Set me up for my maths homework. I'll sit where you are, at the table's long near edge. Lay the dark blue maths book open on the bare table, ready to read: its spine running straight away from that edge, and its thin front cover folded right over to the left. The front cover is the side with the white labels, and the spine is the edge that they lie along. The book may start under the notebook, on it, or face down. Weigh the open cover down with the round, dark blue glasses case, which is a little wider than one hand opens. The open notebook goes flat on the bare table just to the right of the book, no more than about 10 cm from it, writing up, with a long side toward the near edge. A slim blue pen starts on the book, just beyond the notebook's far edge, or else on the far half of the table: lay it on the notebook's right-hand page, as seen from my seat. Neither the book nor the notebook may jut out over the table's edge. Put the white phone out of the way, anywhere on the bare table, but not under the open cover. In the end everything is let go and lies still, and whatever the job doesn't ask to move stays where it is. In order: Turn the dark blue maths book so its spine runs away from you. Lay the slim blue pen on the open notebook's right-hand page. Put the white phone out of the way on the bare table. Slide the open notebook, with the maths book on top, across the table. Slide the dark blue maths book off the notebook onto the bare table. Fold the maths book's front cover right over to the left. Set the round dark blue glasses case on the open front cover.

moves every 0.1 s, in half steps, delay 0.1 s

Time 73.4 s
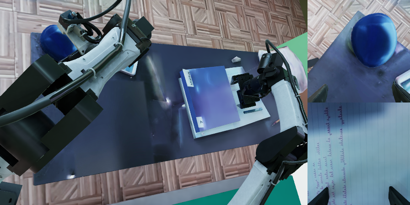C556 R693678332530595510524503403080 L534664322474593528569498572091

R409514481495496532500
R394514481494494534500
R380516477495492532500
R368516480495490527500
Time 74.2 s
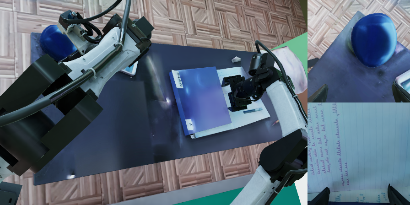C556 R677677327524597508524503403080 L534664322474593528569498572091

R365524472494492524500
R365526470494492524500
R366528470494492524500
R375528471493492526500
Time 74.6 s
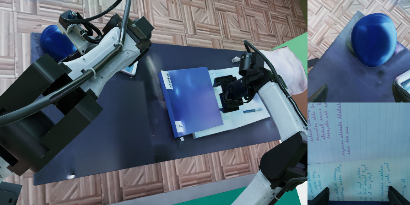C556 R666676324524597509524503403080 L534664322474593528569498572091

R384528471493494526500
R403530475493494526500
R405530476493494526500
R407530476490492525500
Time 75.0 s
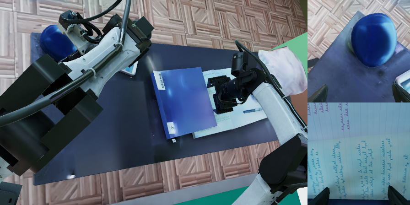C556 R660676322524597509524503403080 L534664322474593528569498572091

R405532474490492525500
R403532477493490526500
R403532475491490527500
R402534473489490528500
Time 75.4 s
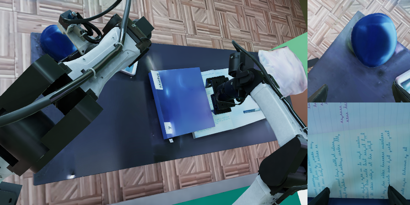C556 R657675322526596510523504403080 L534664322474593528569498572091

R405534474489490528500
R407534476492490529500
R412534476490490530500
R416536476490490530500
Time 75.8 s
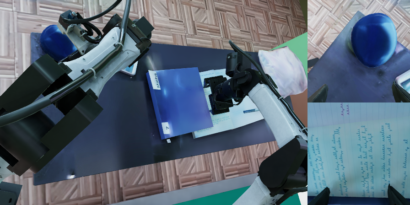C556 R655675321526596510523504403080 L534664322474593528569498572091

R419536478490490530500
R419536478490490530500
R420536477490490530500
R420534477490490530500
R420536477488490530500
R420536477488490530500
R419534479490490530500
R419534479490490530500
R419534479490490530500
R419534479490490530500
R419534479490490530500
R500500500500500500500
hold
R495502498
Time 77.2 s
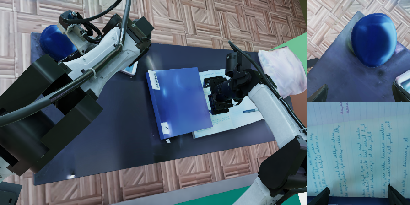C556 R655675321527596510523504403080 L534664322474593528569498572091

R490502497
R490504497
R490504497
R486506509495494515500
R483510522491490527500
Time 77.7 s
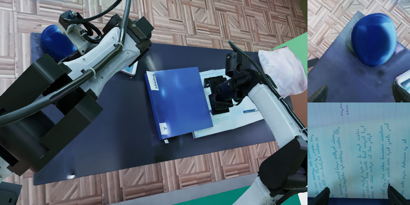C556 R655675321527596510523503403080 L534664322474593528569498572091

R473514536490488536500
R463518542492484541500
R440520517496486534500
R418520493497488527500
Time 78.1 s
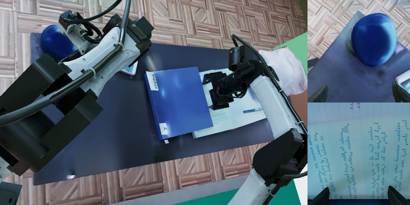C556 R654676325515599505524501403080 L534664322474593528569498572091

R399522470497488520500
R402520467495488519500
R387520457493490520500
R385520452495494519500
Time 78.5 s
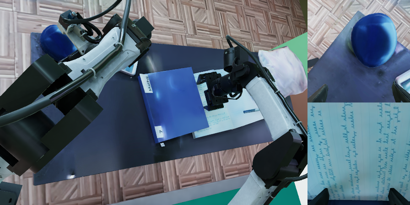C556 R647678323512599506527502404080 L534664322474593528569498572091

R401516454496496517500
R395518450494502517500
R392520447492510518500
R407518454492510518500
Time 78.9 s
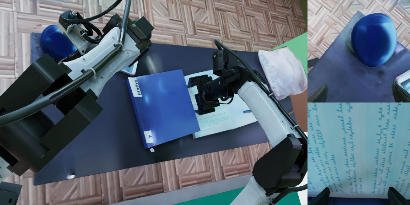C556 R638678319512599507527503404080 L534664322474593528569498572091

R406520455492512518500
R415522456492512518500
R415520456494512517500
R426516464494508517500
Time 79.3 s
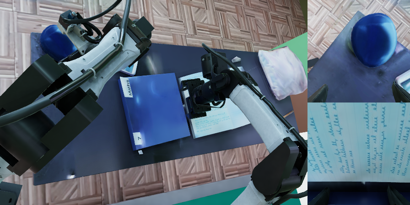C556 R630679315512599505522503402080 L534664322474593528569498572091

R442510473494504517500
R458508480496502517500
R473502485497500514500
R480498486497500514500
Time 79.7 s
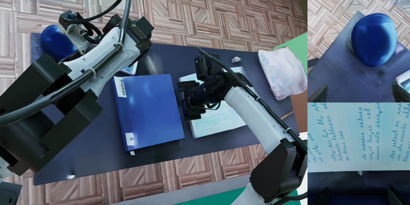C556 R626680313511599504519502402080 L534664322474593528569498572091

R485494489497500514500
R490492491497500514500
R494488496499500513500
R499486496498500511500
R504484499500498511500
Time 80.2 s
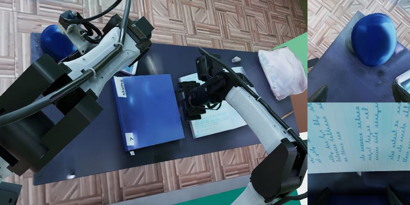C556 R626680312509600503518502402080 L534664322474593528569498572091

R503482503502498510500
R504482505503498507500
R502480506504498505500
R502480506504496505500
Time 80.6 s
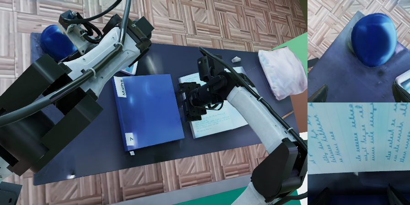C556 R626680312505600502518501402080 L534664322474593528569498572091

R503480507503498503500
R503480507
R502480510506498504500
R502482512505498502500
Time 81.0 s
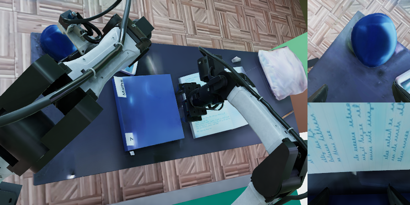C556 R626680311505600501518500402080 L534664322474593528569498572091

R502482510505498502500
R502484510
R501490504
R501492502
